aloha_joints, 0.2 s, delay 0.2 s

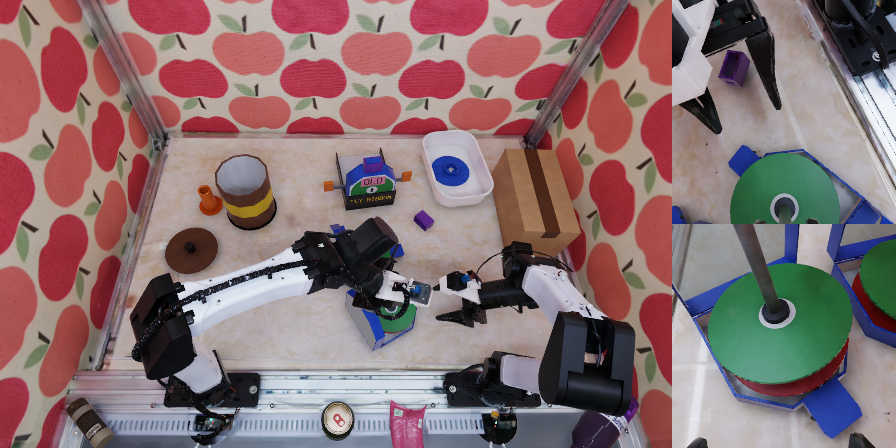R joints -11 74 34 -58 -54 -102, 171 -197 97, 5 81 -59, 100 -7 0, 65. L joints -61 90 76 -39 22 46, 142 -86 205, -7 -66 -74, -92 34 -22, 20. Camera -141 50 963, 51 -1 -86, 0 -100 1
[-1.065, 1.577, 1.326, -0.685, 0.383, 0.800, 0.21, -0.184, 1.292, 0.587, -1.020, -0.946, -1.772, 0.69]

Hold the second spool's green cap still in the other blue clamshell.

[-1.057, 1.596, 1.309, -0.691, 0.427, 0.777, 0.00, -0.184, 1.292, 0.590, -1.020, -0.942, -1.772, 0.70]
